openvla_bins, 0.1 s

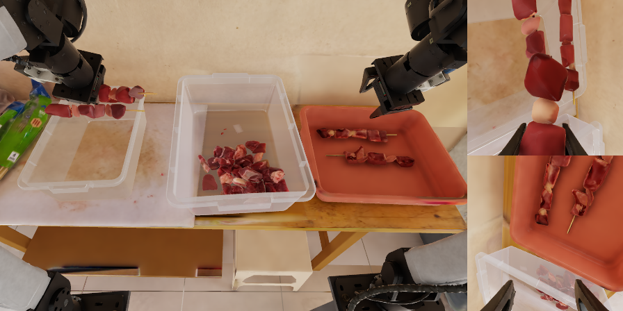R 297 -116 539, -9 26 96, 23 95 -23, 60. L -306 -138 553, -14 17 98, 17 -97 19, 34. Camera 570, 2 -61 -79

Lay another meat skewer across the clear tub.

133 132 137 120 140 129 165 118 129 130 119 117 127 0
